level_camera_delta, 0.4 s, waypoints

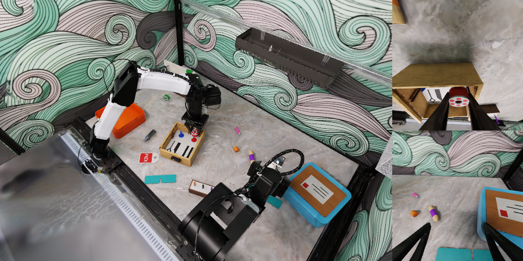R 277 707 395, 53 39 75, 81 4 -59, 95. L -6 747 613, 0 99 -11, 92 -4 -39, 34. Camera 821, 0 77 64, 100 0 0

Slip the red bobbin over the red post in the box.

R500500500 L496501498499500502494
